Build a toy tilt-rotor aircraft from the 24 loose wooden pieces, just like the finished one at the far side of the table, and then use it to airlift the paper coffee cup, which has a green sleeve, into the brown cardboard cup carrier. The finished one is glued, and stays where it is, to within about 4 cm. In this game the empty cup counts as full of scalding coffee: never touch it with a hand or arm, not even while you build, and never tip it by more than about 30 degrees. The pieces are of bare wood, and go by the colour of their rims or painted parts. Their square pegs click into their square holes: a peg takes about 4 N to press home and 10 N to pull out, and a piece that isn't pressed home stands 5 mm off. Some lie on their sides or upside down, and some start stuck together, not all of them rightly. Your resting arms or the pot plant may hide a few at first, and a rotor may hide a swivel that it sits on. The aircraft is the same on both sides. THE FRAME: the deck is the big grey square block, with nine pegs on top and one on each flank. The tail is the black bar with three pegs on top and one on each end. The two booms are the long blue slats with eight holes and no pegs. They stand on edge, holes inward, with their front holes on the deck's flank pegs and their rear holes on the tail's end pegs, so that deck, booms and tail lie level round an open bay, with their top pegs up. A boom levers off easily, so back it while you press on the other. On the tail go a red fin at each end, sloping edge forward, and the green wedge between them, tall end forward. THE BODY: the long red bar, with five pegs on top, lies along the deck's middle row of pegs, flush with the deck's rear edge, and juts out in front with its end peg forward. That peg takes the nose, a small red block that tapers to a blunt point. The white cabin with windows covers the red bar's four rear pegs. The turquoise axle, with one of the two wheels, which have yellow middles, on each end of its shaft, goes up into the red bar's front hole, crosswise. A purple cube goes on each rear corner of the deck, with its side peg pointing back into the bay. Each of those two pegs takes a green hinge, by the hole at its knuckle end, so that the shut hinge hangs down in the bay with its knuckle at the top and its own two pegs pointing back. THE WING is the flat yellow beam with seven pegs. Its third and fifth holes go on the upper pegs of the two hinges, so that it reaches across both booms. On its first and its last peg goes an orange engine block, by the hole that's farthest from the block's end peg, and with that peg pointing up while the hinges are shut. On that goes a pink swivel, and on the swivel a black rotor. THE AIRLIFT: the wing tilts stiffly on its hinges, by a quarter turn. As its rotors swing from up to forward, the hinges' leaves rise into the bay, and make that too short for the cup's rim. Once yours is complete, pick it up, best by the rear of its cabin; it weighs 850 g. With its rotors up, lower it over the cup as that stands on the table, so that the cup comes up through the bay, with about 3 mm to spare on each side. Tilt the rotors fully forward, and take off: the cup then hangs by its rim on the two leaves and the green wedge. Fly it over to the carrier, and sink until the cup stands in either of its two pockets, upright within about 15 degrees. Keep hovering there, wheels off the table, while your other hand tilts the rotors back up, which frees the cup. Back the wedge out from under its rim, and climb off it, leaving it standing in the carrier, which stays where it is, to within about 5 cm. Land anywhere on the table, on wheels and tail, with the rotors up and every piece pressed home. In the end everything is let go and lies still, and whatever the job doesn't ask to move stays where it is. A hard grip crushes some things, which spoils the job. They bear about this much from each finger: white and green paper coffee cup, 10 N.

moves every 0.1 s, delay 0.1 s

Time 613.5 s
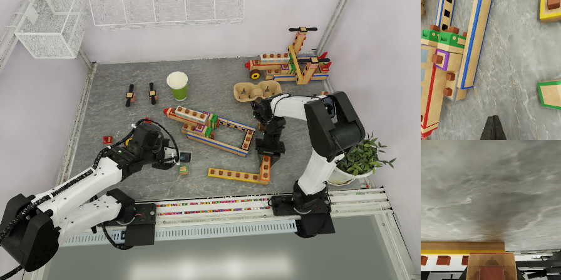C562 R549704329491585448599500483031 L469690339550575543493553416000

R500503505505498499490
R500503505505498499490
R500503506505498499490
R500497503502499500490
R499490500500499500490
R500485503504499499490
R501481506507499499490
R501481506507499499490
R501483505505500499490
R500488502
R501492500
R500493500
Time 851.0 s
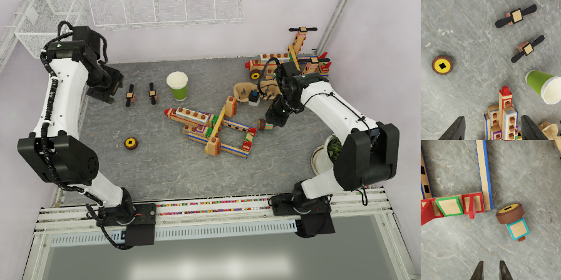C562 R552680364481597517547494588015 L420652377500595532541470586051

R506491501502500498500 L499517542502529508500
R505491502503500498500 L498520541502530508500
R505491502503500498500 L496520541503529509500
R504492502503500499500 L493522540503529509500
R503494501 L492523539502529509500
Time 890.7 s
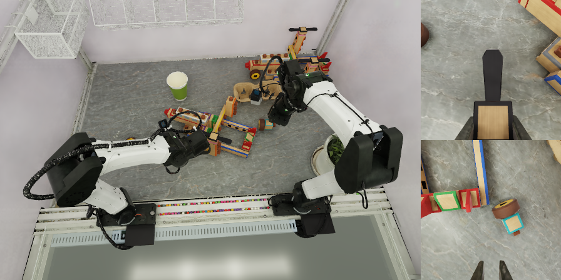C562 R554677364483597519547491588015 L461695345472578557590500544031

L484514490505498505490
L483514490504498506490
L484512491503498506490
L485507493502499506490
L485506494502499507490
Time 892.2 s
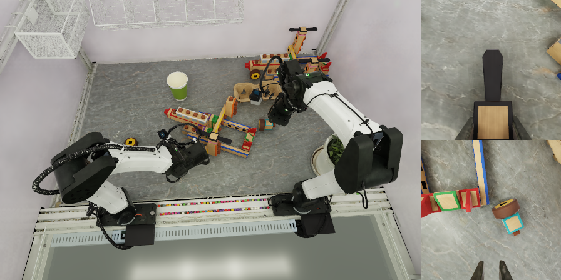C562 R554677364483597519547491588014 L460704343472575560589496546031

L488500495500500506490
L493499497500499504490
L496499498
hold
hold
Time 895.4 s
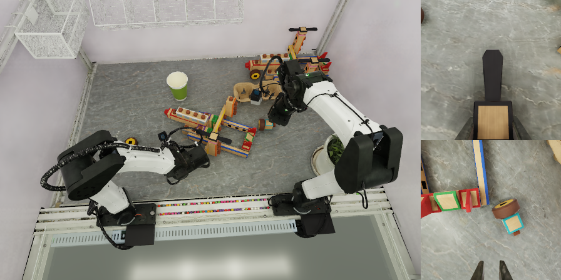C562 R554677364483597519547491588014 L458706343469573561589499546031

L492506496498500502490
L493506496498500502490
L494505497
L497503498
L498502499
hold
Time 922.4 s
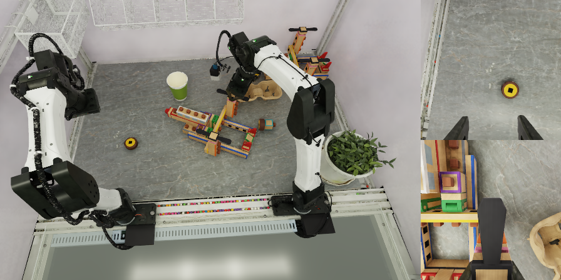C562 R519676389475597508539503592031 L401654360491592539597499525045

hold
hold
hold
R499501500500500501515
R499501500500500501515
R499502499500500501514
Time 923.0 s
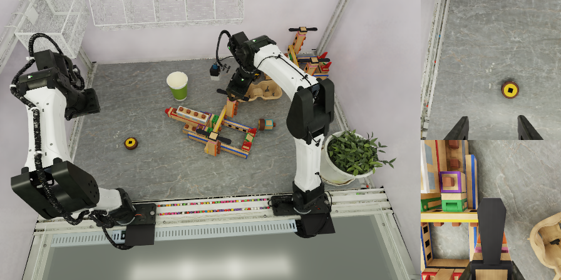C562 R520678389476597505539504592044 L401654360491592539597499525045

R499497502
R498492503504500502500
R497490505504500503500
R497491504504500502500
R498491503504500502500
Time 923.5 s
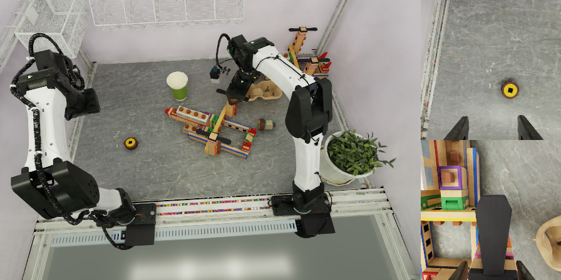C562 R520679389476597504539506592045 L401654360491592539597499525045

R499492503503500501500
R499492501503500501500
R500492500
R500493500
R500496500
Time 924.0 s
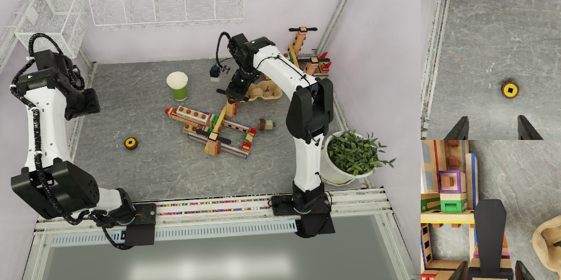C562 R519677389475596507539503592045 L401654360491592539597499525045

hold
R500503499
R500503499
R500503499
R500503500
R500502500
R500502500
R500502500
R500502500
R501502500
R501502500
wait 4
R500490501
R501479501
R502469501499503500500
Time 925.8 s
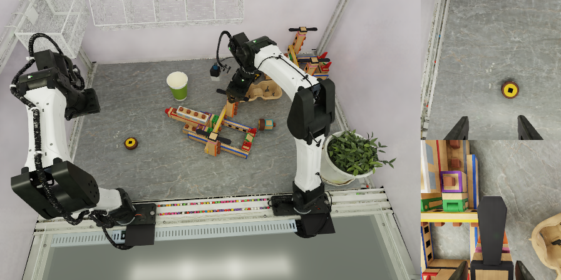C562 R519675389474596507539503592045 L401654360491592539597499525045

R504466501498506501500
R511482498493513501500
R517499496488520501500
R521508496486524502500
R519508498486526503500
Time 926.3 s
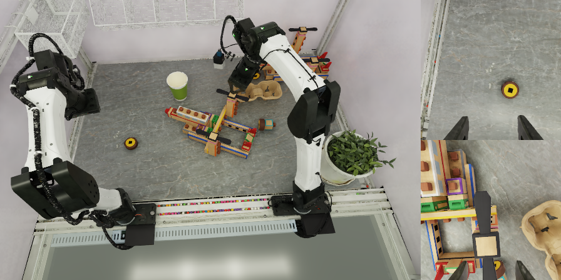C562 R523665391474596510552506585045 L401654360491592539597499525045

R517509496486526504506
R515508495486527505506
R515507494487527505505
R515503495488527505500
R514499495489527505500
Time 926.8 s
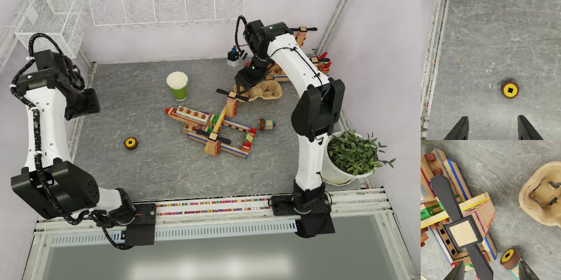C562 R531669391474597504576518562052 L401654360491592539597499525045

R514496495490527506500
R514496494490527506500
R515494493490527506500
R514491493492527506500
R514490493492527506500
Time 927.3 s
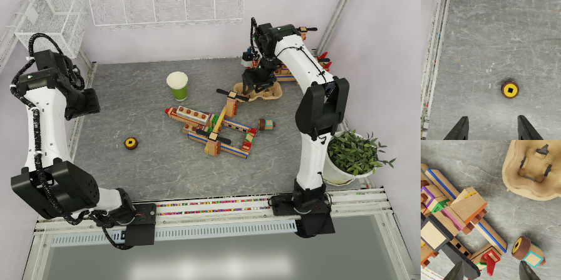C562 R537672390472596500591526532052 L401654360491592539597499525045

R513490493492527505500
R512490495492527505500
R512492494491527505500
R513493492491527506500
R513493491491527506500
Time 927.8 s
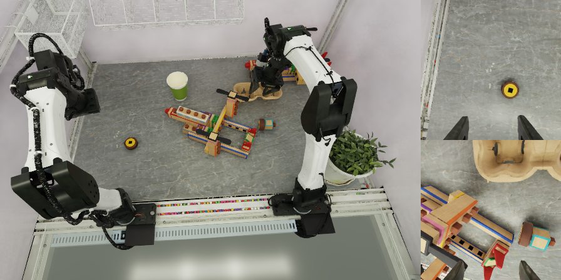C562 R543672389470595499595530497052 L401654360491592539597499525045

R513492492492527505500
R511491494492527505500
R511492494492526505500
R511493494492527505500
R512494493492527505500
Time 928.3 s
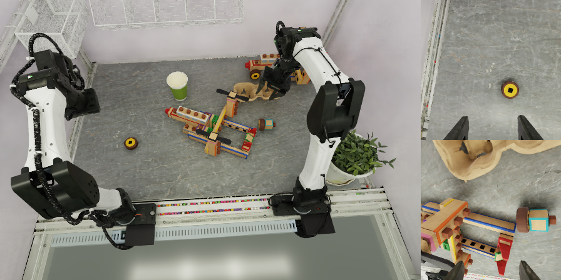C562 R550673387467594497588530463052 L401654360491592539597499525045

R511493493492527505500
R511493494492527505500
R510494494492526505500
R510495494491526505500
R510496493491526505500
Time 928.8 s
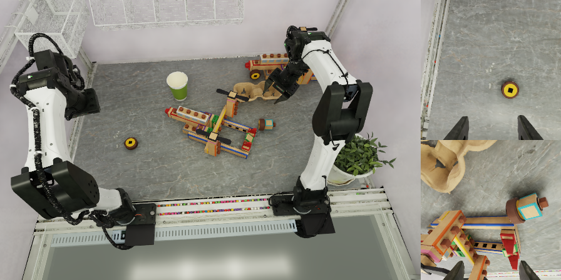C562 R556674384464593497569525431052 L401654360491592539597499525045

R510496493491527505500
R510496492491527505500
R510496492491527505500
R510497493491526506500
R509499492491526506500
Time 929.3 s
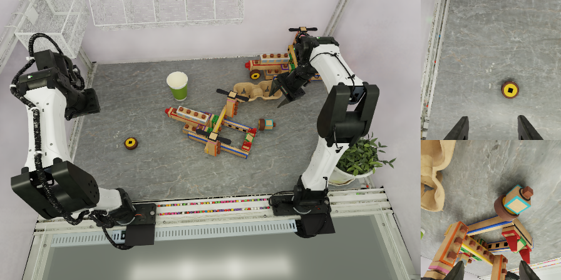C562 R560676382460592497545517412052 L401654360491592539597499525045

R509501492491526505500
R508502492490526505500
R508504493490526505500
R509508493490527505500
R506518493492522505500
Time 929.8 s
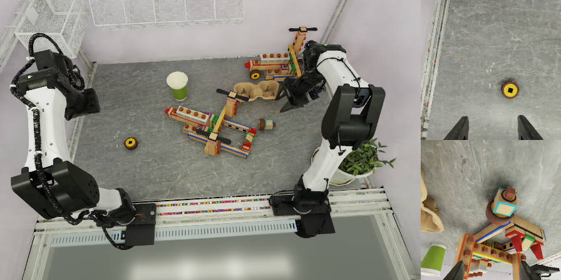C562 R565681379457590498515505401052 L401654360491592539597499525045

R503523495495517504500
R501523499498512503500
R500519502500509503500
R501509504501507502500
R499507504501505502500
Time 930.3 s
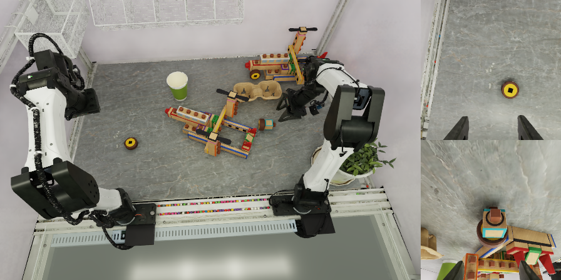C562 R566691376455589499500498400052 L401654360491592539597499525045

R496506503501504502500
R495508501500503502500
R494507499
R494506500
R494506500
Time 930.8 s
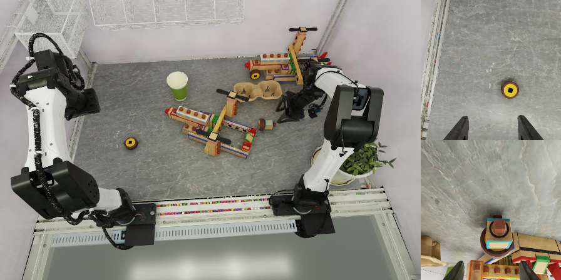C562 R566695377455589502496500400052 L401654360491592539597499525045

R493507499
R493506499
R493504498
R494502499
R494501498
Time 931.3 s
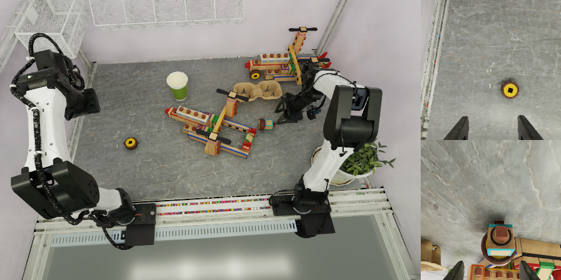C562 R565697377455589503495501400052 L401654360491592539597499525045

R494500497
R494501497498500502500
R494501496498500502500
R495500497
R497500498
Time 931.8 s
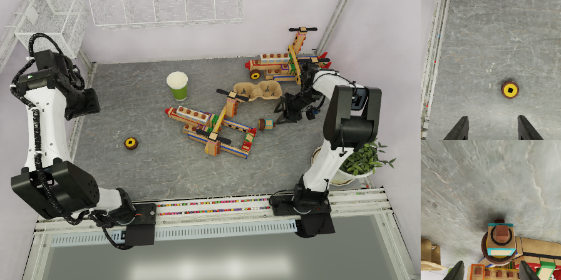C562 R564697377454589502495500400052 L401654360491592539597499525045

hold
hold
hold
hold
hold
hold
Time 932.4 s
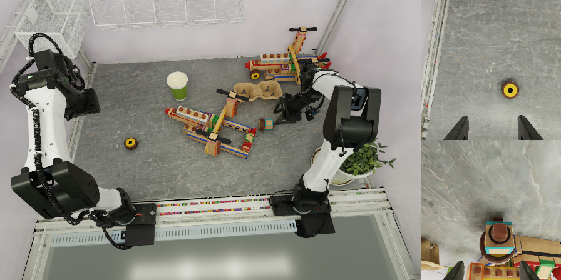C562 R564697377453588502495499400052 L401654360491592539597499525045

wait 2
R499503496
R498506492
R497507492
R498505497
R497503504504500500500
R496506505504500500500
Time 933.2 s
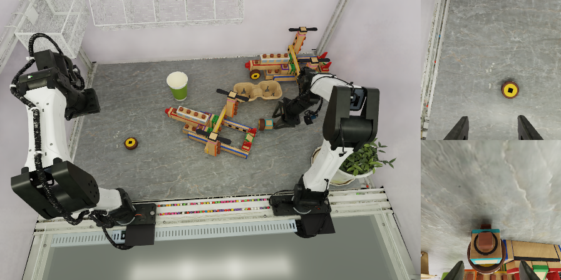C562 R563700374453588499495497400052 L401654360491592539597499525045

R493511504503500500500
R492513504
R494512504
R496512504
R497512504
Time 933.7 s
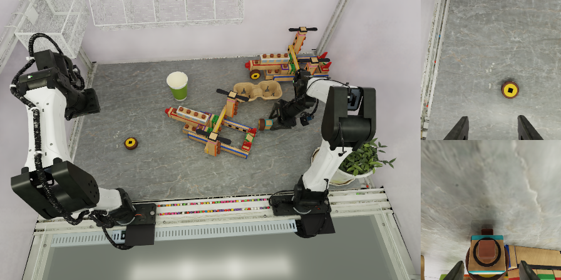C562 R560703374453588500496498400052 L401654360491592539597499525045

R496512504
R496512503
R497510503
R498509502
R497509502
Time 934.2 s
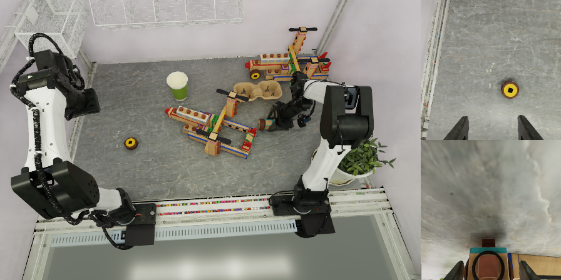C562 R559706374453588501496499400052 L401654360491592539597499525045

R498507502
R499506502
R500504502
R500503501
R500503501
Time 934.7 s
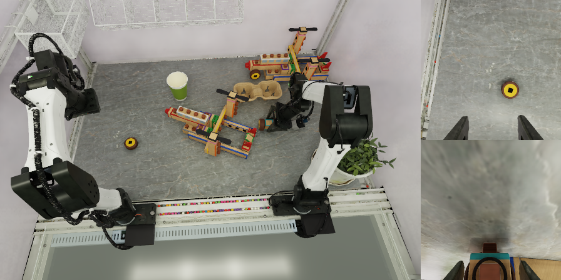C562 R558707375453588501496499400052 L401654360491592539597499525045

R500503501
R500503501
R500502500
hold
hold
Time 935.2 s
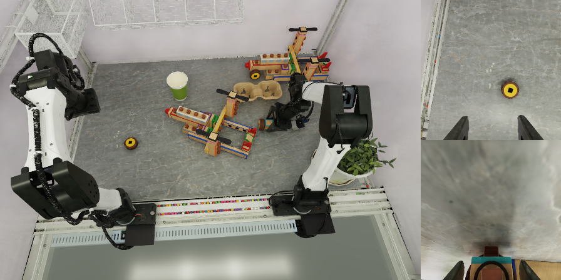C562 R558708375453588501495499400052 L401654360491592539597499525045

hold
R501500500500501500460
R502500500500501500460
R502500500500501500467
R502500500500501500470
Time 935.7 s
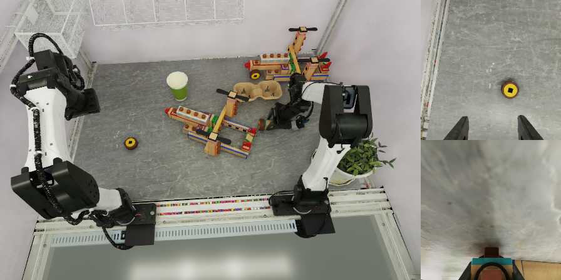C562 R558708375453588502495499400031 L401654360491592539597499525045

R502499500500501500470
R502500500500500500470
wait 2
R500489500
R499479500
R500474500504495495490
R501469502509490490490
R504471505515486485490
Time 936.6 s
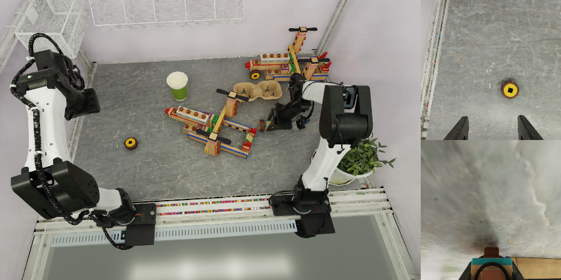C562 R558706373454589499497498400031 L401654360491592539597499525045

R505476507517483482490
R509483508518483480490
R511488507517482479490
R512490506517482479490
R512488509518482478490
